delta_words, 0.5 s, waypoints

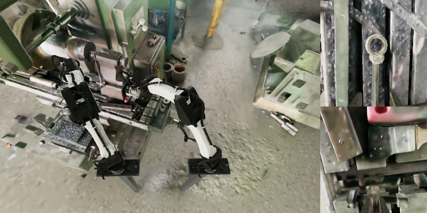R -91 855 539, -24 96 10, 44 2 90, 10. L -443 823 635, -25 90 37, 31 -29 91, 34. Camera 901, 2 85 53, 100 -3 0

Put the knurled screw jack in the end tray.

R left 1 up 24 away 1 tipaway 1 tipleft 1 close 10 L right 5 up 18 near 23 cw 1 tipright 1 open 1
